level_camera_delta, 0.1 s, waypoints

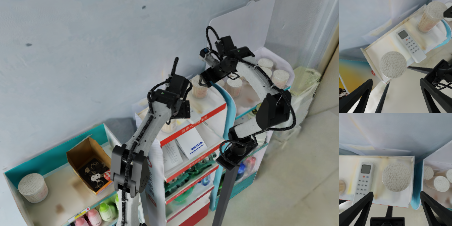R 168 844 995, -40 81 42, 73 0 69, 94. L 1 833 782, -2 81 59, 100 -1 5, 94. Camera 1097, 0 73 68, 100 0 0

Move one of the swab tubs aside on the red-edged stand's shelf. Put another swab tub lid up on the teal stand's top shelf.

R500501500500500499500 L497503502499498501500
